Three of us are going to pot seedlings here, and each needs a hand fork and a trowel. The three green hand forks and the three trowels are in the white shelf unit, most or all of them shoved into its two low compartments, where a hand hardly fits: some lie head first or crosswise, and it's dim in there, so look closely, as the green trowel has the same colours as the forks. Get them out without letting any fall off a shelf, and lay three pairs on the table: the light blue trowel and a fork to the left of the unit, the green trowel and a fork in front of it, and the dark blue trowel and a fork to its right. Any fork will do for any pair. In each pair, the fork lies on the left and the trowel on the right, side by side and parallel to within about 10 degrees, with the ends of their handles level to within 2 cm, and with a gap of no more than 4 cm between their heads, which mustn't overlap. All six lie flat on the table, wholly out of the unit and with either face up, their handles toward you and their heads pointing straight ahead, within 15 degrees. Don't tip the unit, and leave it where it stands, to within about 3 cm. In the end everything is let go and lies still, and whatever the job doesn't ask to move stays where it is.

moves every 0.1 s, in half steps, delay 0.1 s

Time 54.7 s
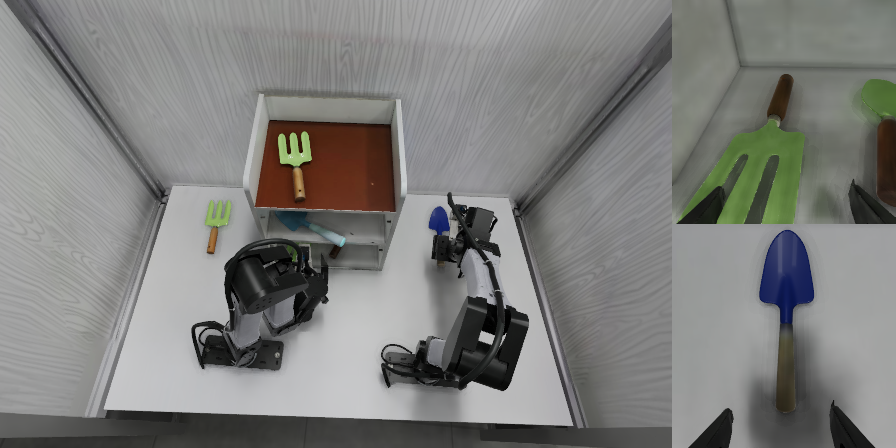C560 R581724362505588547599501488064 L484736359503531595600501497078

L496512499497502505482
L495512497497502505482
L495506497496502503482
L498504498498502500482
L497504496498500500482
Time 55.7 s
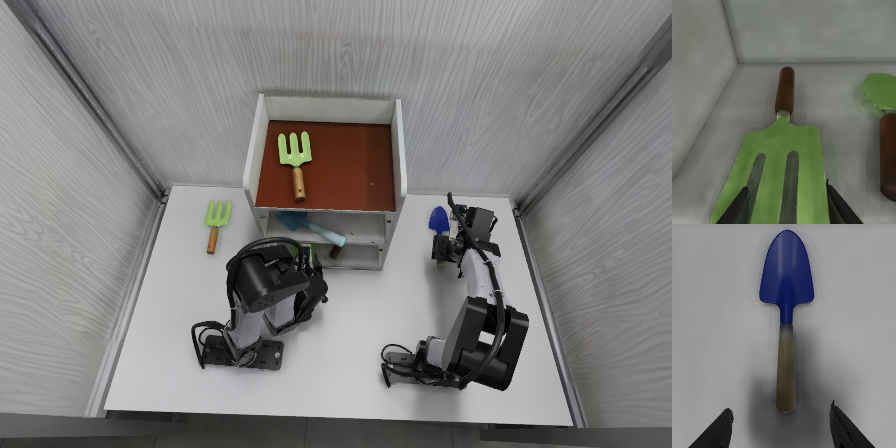C560 R581724362505588547599501488064 L483737360503533594600503495047

L496494493
L498486488
L497478474
L499470464
L503470473507496493490
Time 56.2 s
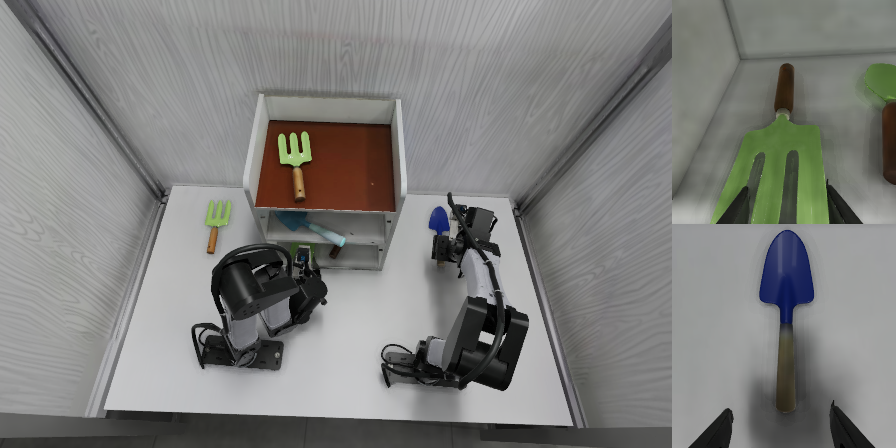C560 R581724362505588547599501488064 L482737355504537593599508493047

L501460475508494488490
L498454470508492490490
L503440473513492485490
L505436483514490481490
L505446497514488481490
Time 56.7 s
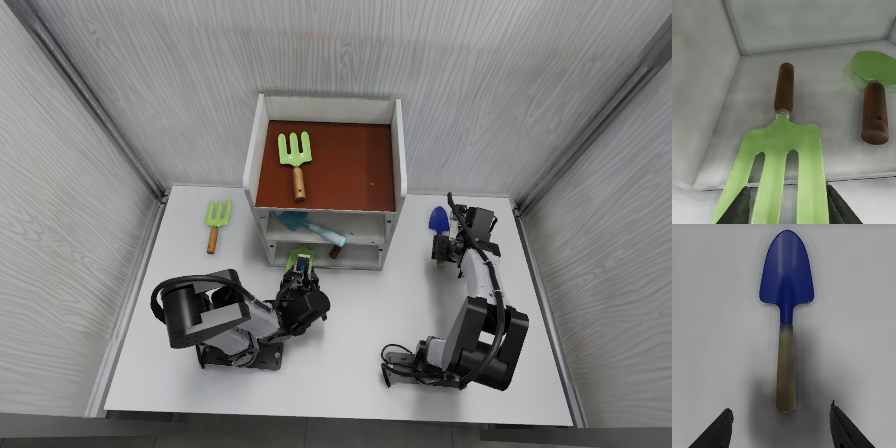C560 R581724362505588547599501488064 L480733347504539592599512491047

L513452505514488479490
L516462509513490483490
L516466509512492487490
L516466509512494489490
L516466509512494489490
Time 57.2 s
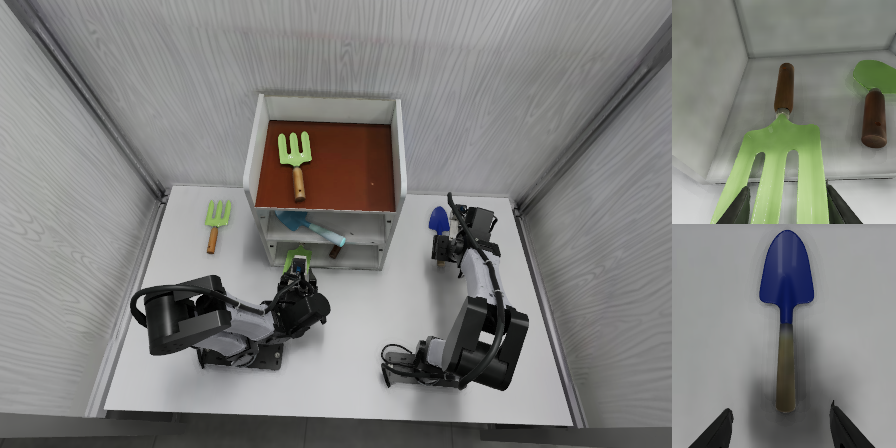C560 R581724362505588547599501488064 L481731347503536593600507494047

L511474506509496492490
L507482505505496495490
L505490503
L502496502
hold
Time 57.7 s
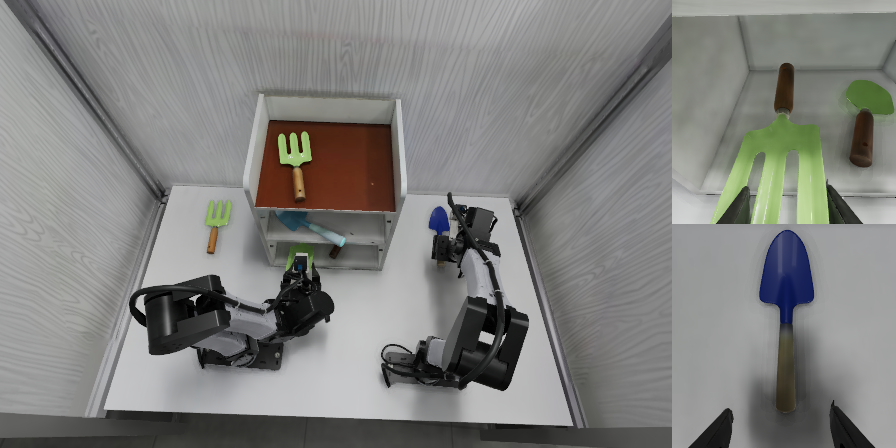C560 R581724362505588547599501488064 L482727349502532595600503497047

hold
hold
L507498493496508501490
L514492487495516503490
L526484478488526502490
L533484473483536508490
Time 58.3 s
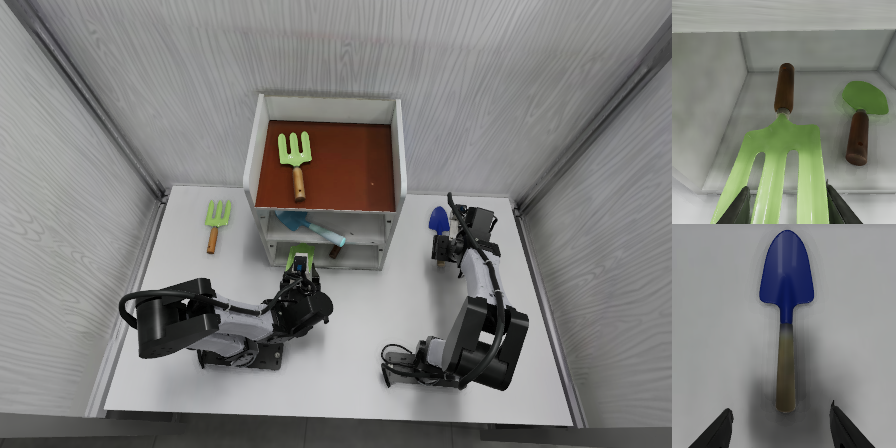C560 R581724362505588547599501488064 L482726347506534594600504492047

L540482467483544506490
L545480462483550506490
L541488461483550508490
L539490463485546507490
L536492468487544507490
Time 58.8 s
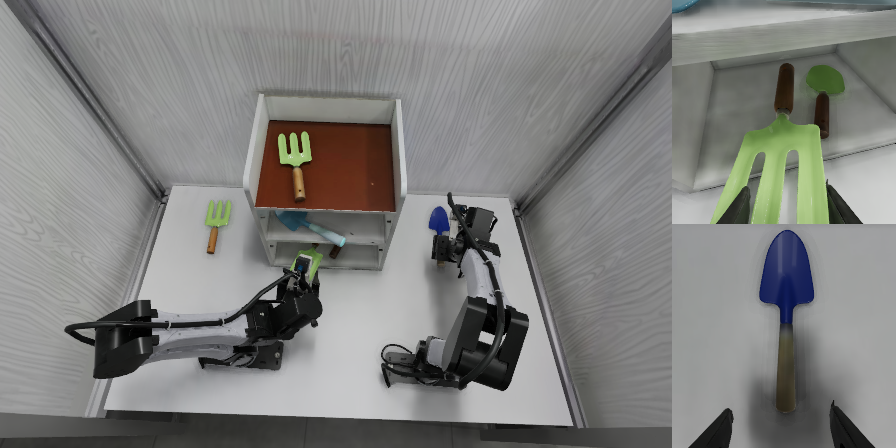C560 R581724362505588547599501488064 L487721340527543586595504468047

L532494469487542507490
L530494467489542506490
L530492467489542504490
L529488463491546504490
L530486459488550502490
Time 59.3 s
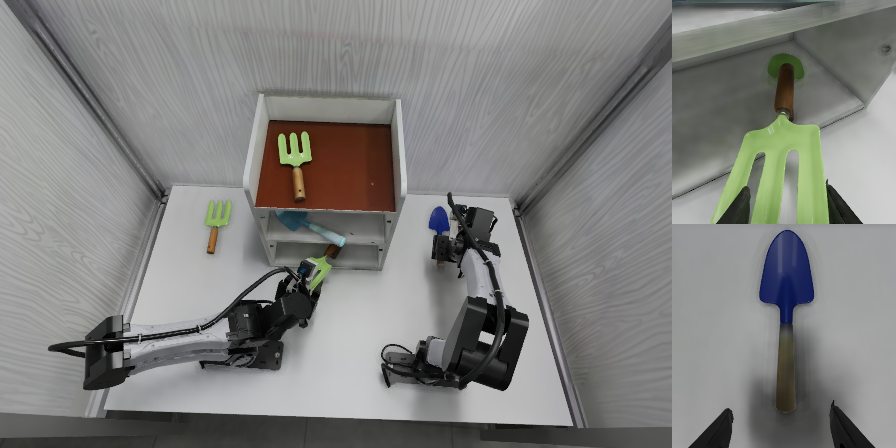C560 R581724362505588547599501488064 L490720334545550574585503447047

L535486454490556502490
L539486449490562502490
L544488446492566500490
L550488445493570497490
L561488449495572497490
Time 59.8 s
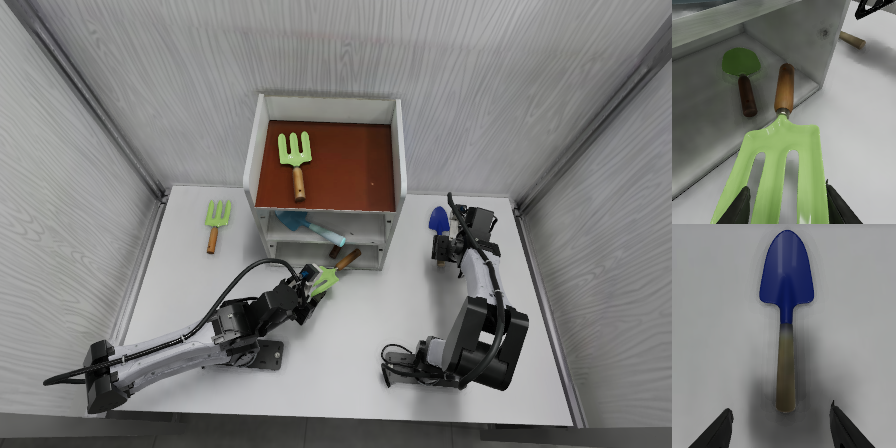C560 R581724362505588547599501488064 L494719328563554556566500425047

L568486451498572492490
L577486460500574490490
L581492465502574489490
R497502495498494500500 L582502471502572487490
R492502489498486500500 L582504471503570485490
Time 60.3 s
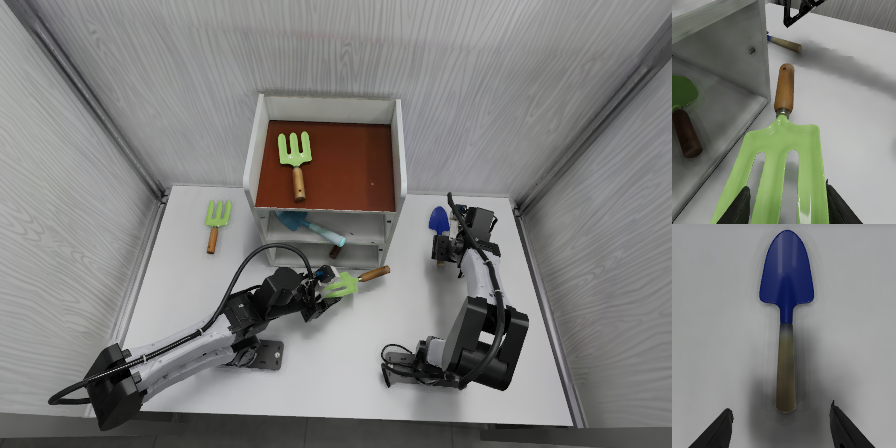C560 R581724362505588547599501488064 L507718326581550530536498407047

R484502481498474498500 L576508474505564483490
R478502474498466498500 L570512475505560483490
R471500467496456499500 L563518479503554483490
R466502464496450499500 L560524482503550483490
R464502463498444498500 L551534481503544483490
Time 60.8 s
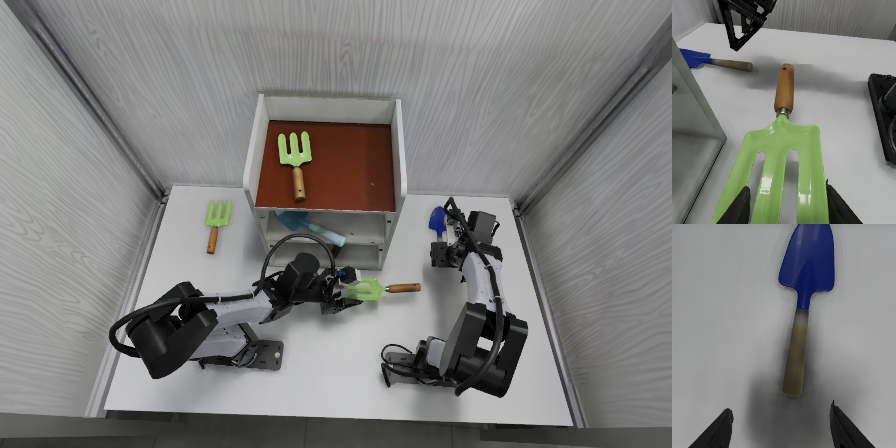C560 R577725356497590544600500506064 L522723326591541506507498400047

R461502461500442498500 L541546481503540483490
R461502461502442498500 L527556480500534488490
R461502461502440500500 L514560479498528492490
R461502459502440500500 L502552481497520495490
R461504459502440500500 L497546484497516496490
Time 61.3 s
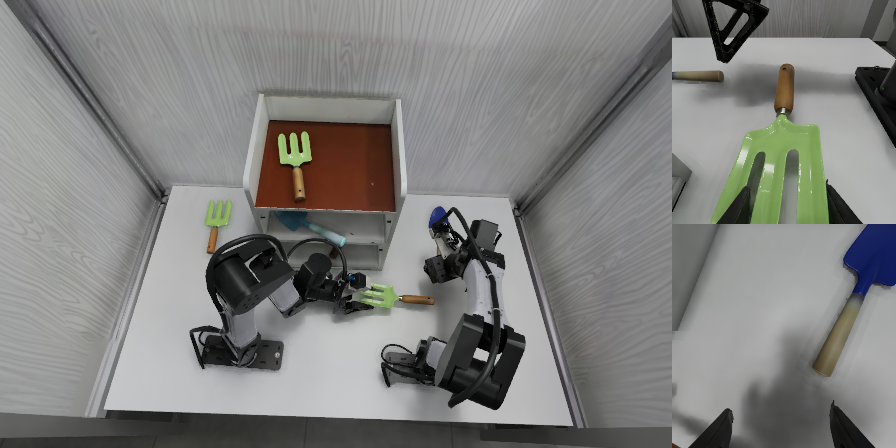C560 R570725348484591538592500539064 L529734325594535493493500400047

R461502459502440500496 L495536487498512498490
R463502459502442500500 L494530489500512498490
R463502459504442499500 L494516489499510496490
R464502456504442501500 L494508489499510496490
R464502456504440501500 L494502489499510496540
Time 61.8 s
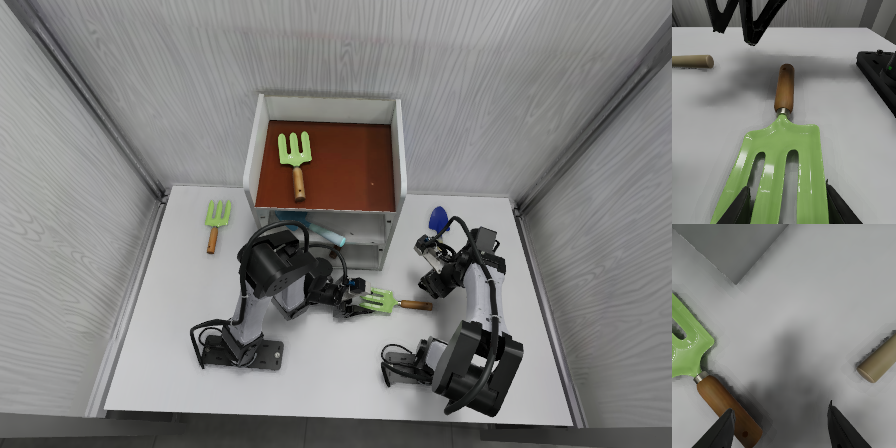C560 R563726338473592528574501568061 L529740325593535492492500400047

R466502456504440501500 L494502489500510498540
R466502456504442501500 L494502489498510498529
R466502456505442503500 L491504487498508498507
R468502455505442503500 L492492489498508498500
R469502457505444503500 L490482492498506500500
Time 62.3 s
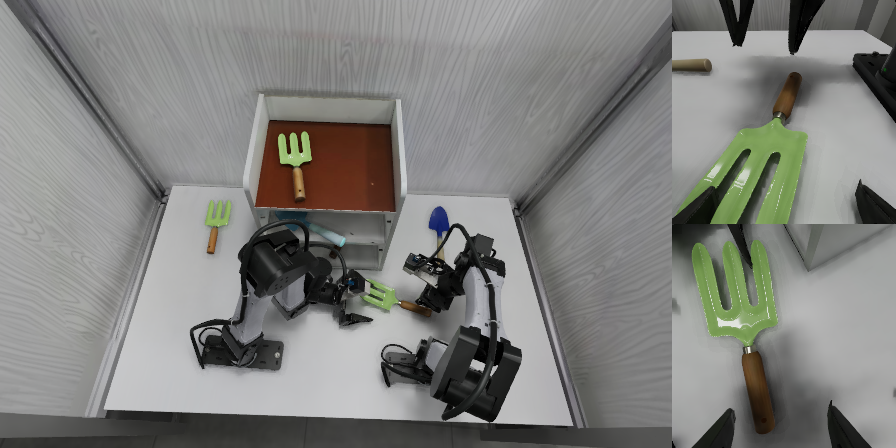C560 R557727328465592517547502588061 L529739324594533490489500401091

R472502465505452503500 L483462495
R475502468503458504500 L478436501505502495500
R481502479503470504500 L465424499505500495500
R485500489503480504500 L454426493
R488500492501488504500 L438436494502494500500
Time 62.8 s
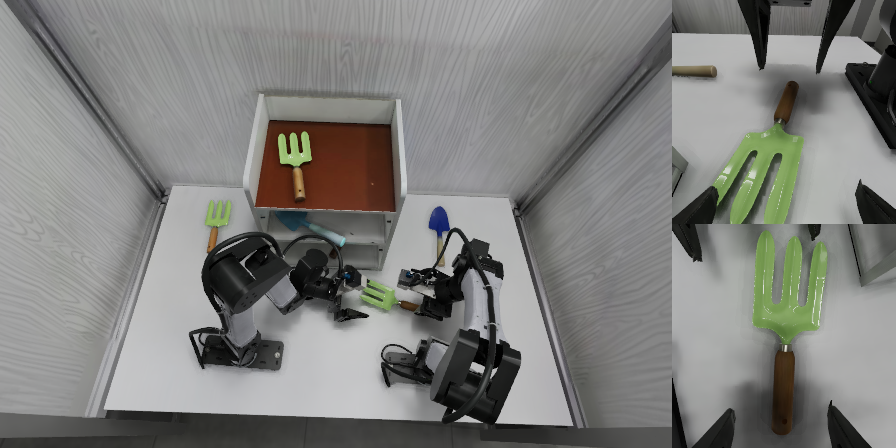C560 R555727323462592511528500596061 L524730325593536490490497401091

R488500492499492504500 L427446495502490500500
R488500492499494504500 L447470490502492500500
R488500492499494504500 L444484495500490502500
R491500496499496504500 L428500496493484507500
R493500497 L430498498497484505500
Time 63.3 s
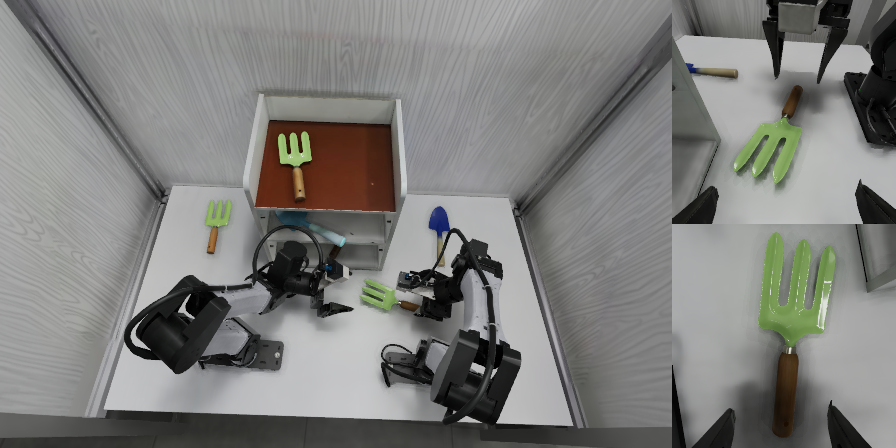C560 R554727322461592510524500597061 L511723326592539499502493400091

R496500499 L433496502501482504493
L425508501495478507493
L427508503495478507500
L427506505497476507491
L426506507498474509491
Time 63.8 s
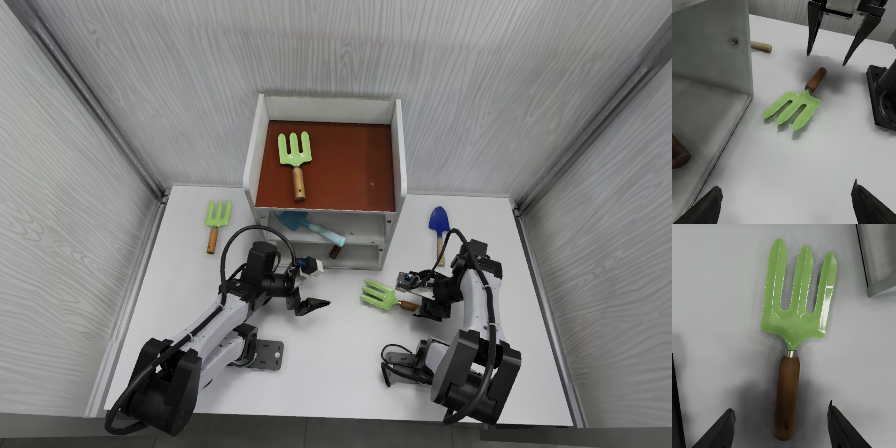C560 R553727322460591510524500597061 L495723329588545514522487403081

L445498509503480505500
L444488518509478506492
L437484521506472509492
L427482523506466511489
L426480526507464513492
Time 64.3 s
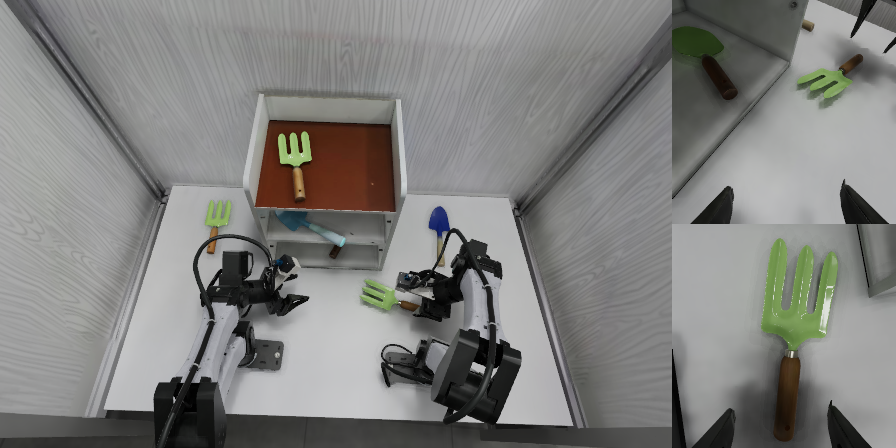C560 R553727322460591509524501597061 L480724331579553531547481413066

L426480526508464517489
L426480527506464519493
L424482528502462522490
L422482528499460523492
L421482531494460522492
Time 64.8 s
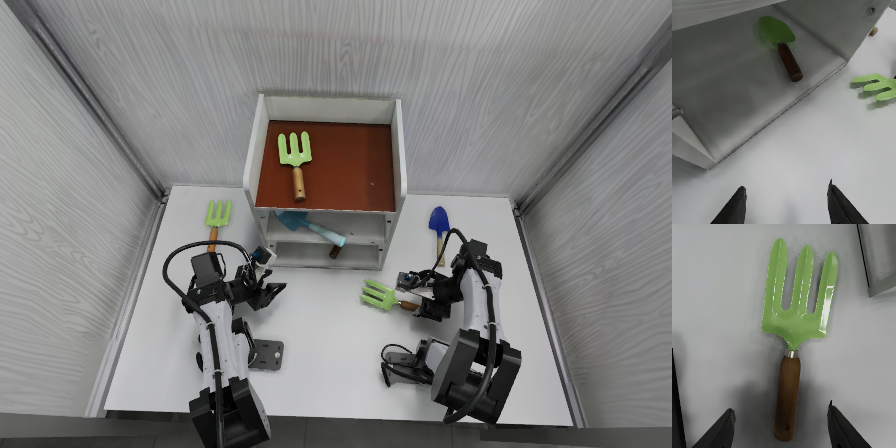C560 R553727322460591509524501597061 L464721336562560551571485431049

L419480533490458520500
L419480535485454517500
L422482537483450516500
L442488526486462511500
L446490523486462509500
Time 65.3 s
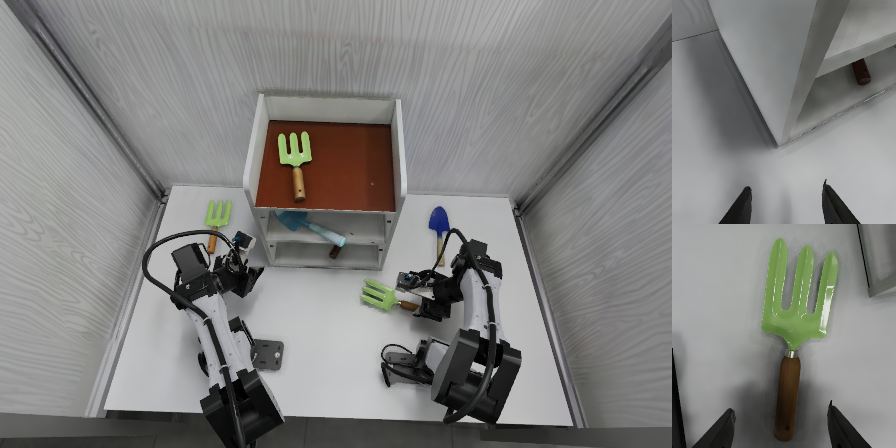C560 R553727322460591509524501597061 L450716343539569561588493452045

L450490525487464507500
L451484529489466508500
L461488520491472506500
L469490517493476506500
L473490516495478505500
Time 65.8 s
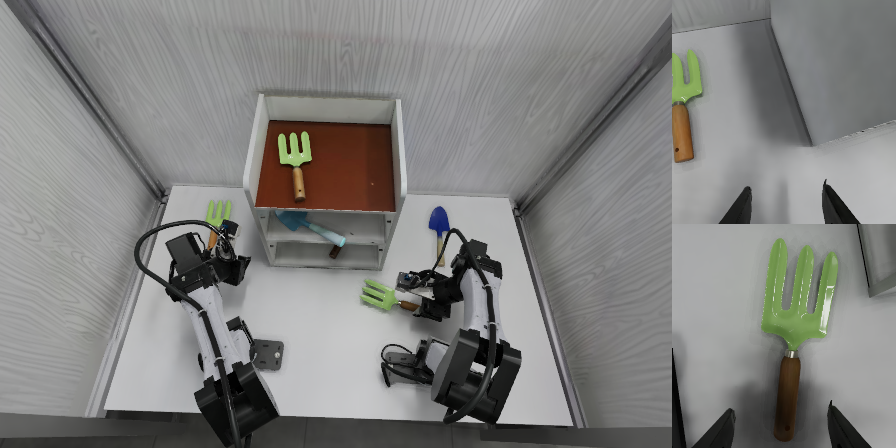C560 R553727322460591509524501597061 L442715347525574563595495469045

L477488515497480505500
L479488515497482505500
L480486514497484505500
L480486514497486505500
L480486514497486505500
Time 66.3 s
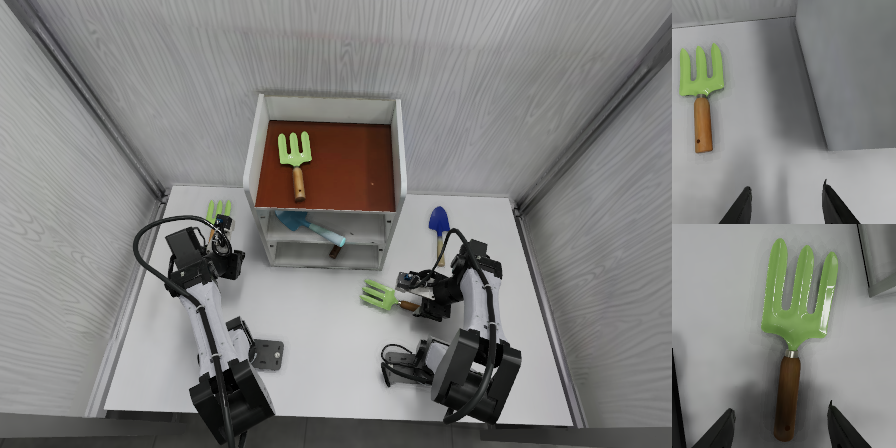C560 R553727322460591509524501597061 L438714350517576563597496478045

L484488513499488504500
L490490510501490504500
L493490506501492504500
L495490505
L497490505
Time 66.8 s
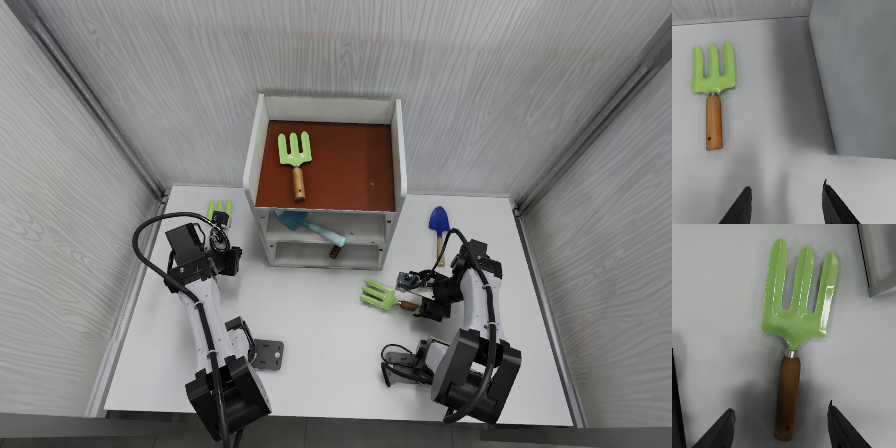C560 R553727322460591509524501597061 L436714351513577562598497482045

L497490505
L497490505
L498492502
L500496502
hold
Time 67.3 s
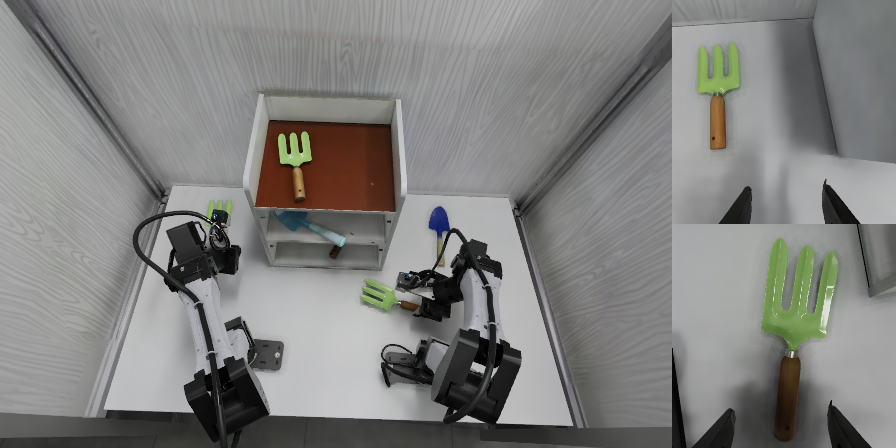C560 R553727322460591509524501597061 L436713351512577562599498484045

hold
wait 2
R508502500500506500500
R515504501500512500500
R521518502500518500500
R527530505500524500500
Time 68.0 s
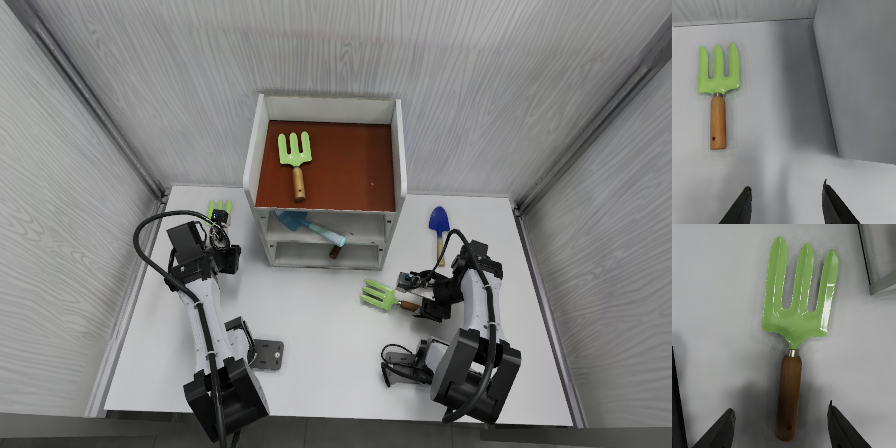C560 R554728322460591509527502596061 L436713351512577563599498484045

R523546503500520500500
R513554502500512500500
R506550499500508500500
R504542499
R507532503
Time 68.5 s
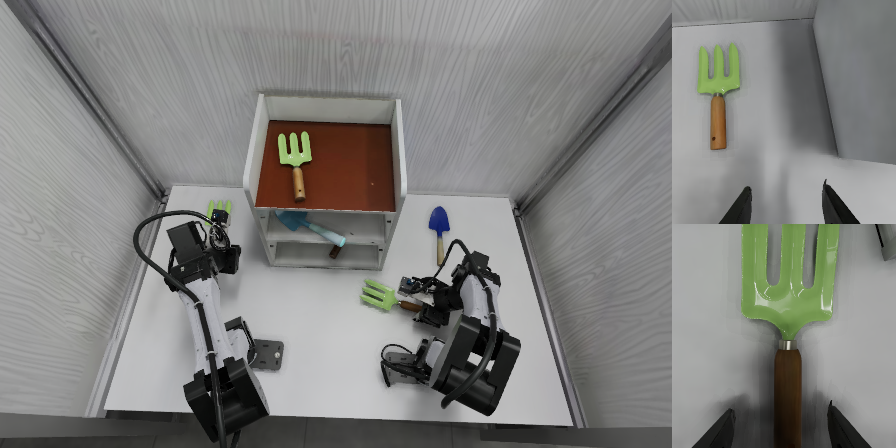C560 R556738322461591513533501594061 L436713351512577563599498484045

R507528503
R507516503
R506508501
R507502505502504500495
R507500505502504500495
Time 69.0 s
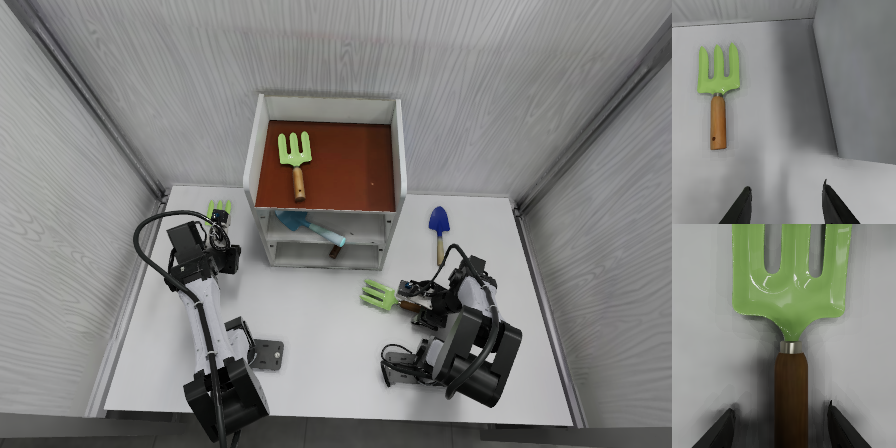C560 R556742321461591512534502594058 L436713351512577563599498484045

R507500507502504500492
R507500507502504500492
R505500505502502500492
R503498504502502500492
R503498504502500500492
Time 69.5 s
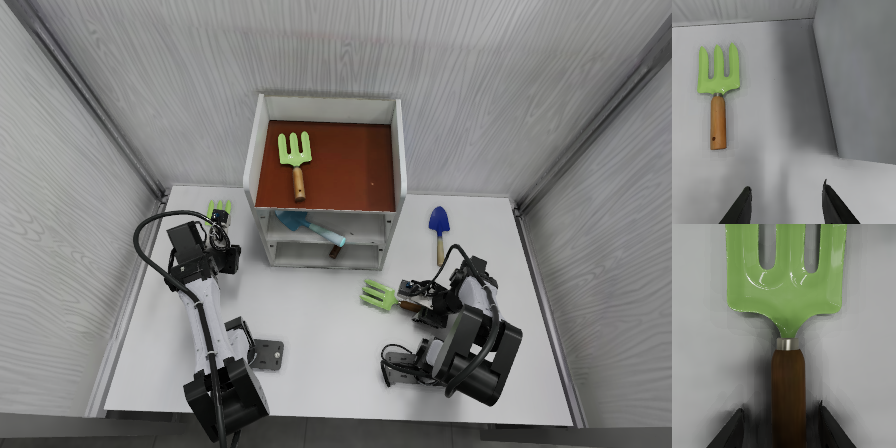C560 R557742322461591513535502594044 L436713351512577563599498484045

R501498504502500500492
R501498504502500500492
R500498502500500500492
R500498502500500500492
R500498502500500500492
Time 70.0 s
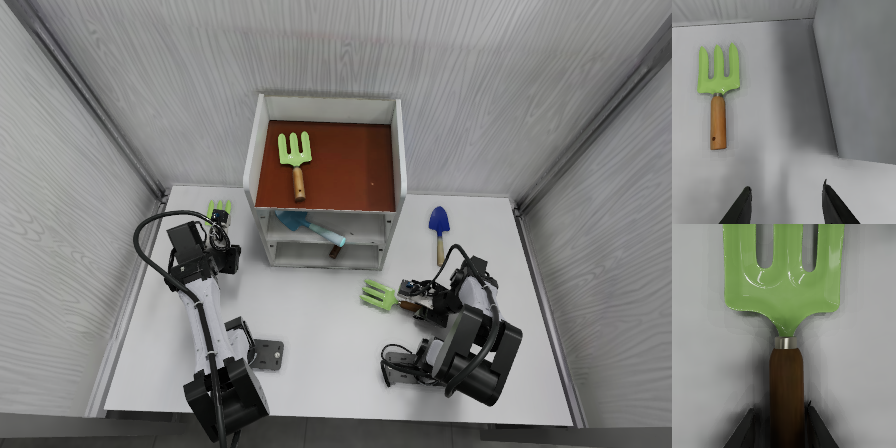C560 R557742322461591513535502594030 L436713351512577563599498484045

R500498502500500500492
R500498502500500500492
R501498504502500500492
R501498504502500500492
R500498502500500500495
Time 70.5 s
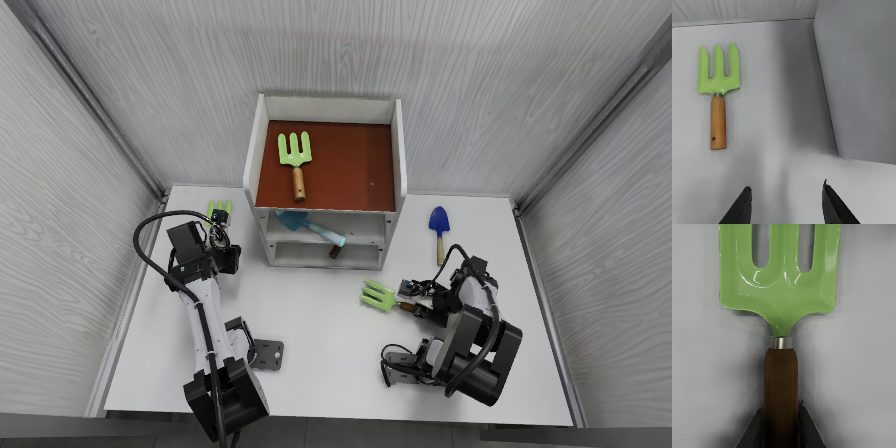C560 R557742322461591513535502594021 L436713351512577563599498484045

R500498502500500500495
R501498504502500500506
hold
R500484502
R500470502
R503452505
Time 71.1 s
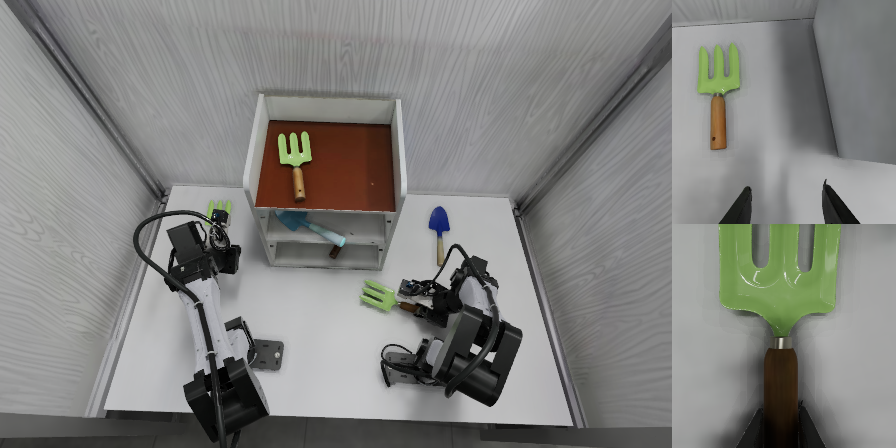C560 R557740322461591512535503594021 L436713351512577563599498484045

R504442507
R504460507
R504480507
R500494502
R500494500
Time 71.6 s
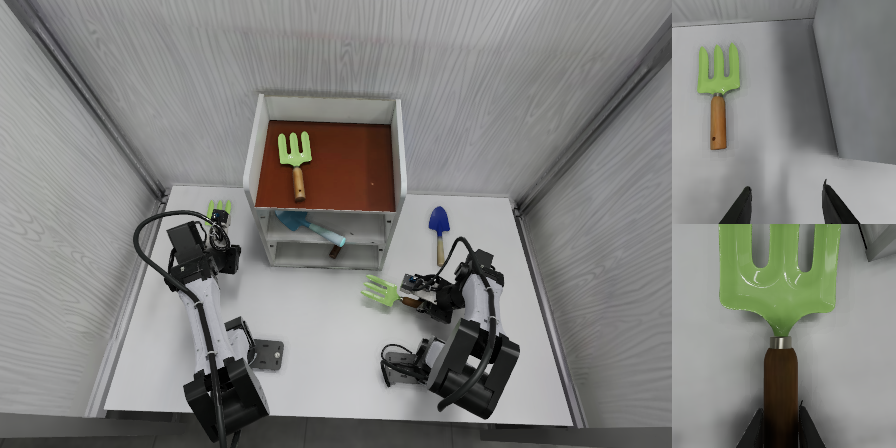C560 R557734323462591514535501594021 L436713351512577563599498484045

R500494500
R500496502
R500496502
hold
hold
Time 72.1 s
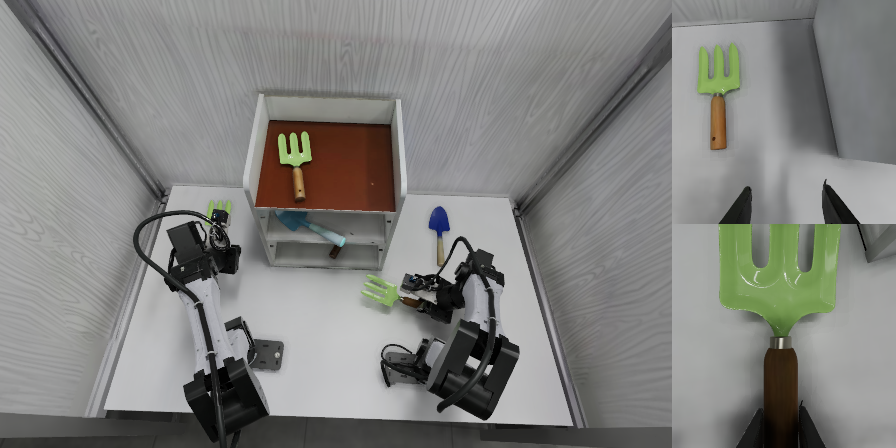C560 R557733323462591514535501594021 L436713351512577563599498484045

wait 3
R510492490497506496500 L506494491503504504500
R518484478494512493500 L512490481504510509500
R534476468493520485500 L526482466508516517500
R545472462490524480500 L532482457509522525500
R555468470489532476500 L535482454512526530495
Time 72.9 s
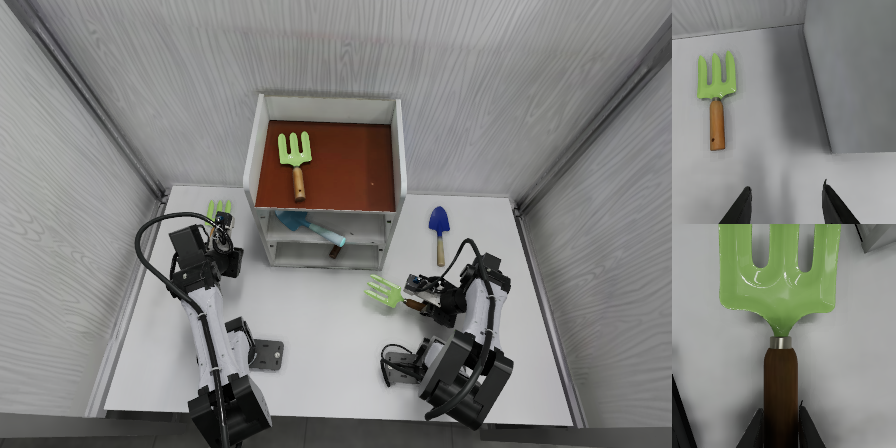C560 R560728318465593515545502589021 L440708348512573567597506477045

R557468480490536473500 L537486454511528534495
R556470497491542475500 L539494461508528537494
R553472508491544477500 L535494470510526539494
R545474521492548481500 L527496480510522539494
R541474528494552483500 L520498486510518537494
